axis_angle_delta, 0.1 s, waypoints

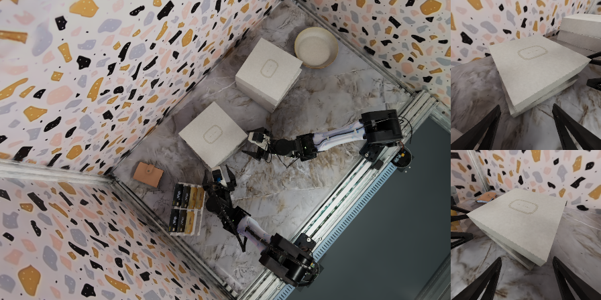R 427 63 81, 85 35 -40, 38 -92 0, 79. L 453 228 74, 72 -57 -40, -62 -79 1, 80. Camera 367 282 1164, 10 -13 -99, -79 -62 0

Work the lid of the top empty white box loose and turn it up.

right position: 0.3 -0.4 -0.3; rotation: -0.34 0.43 -0.84 1.9; gripper: 8.0
left position: -0.1 0.0 0.0; rotation: 0.68 0.31 0.66 0.4; gripper: 8.0
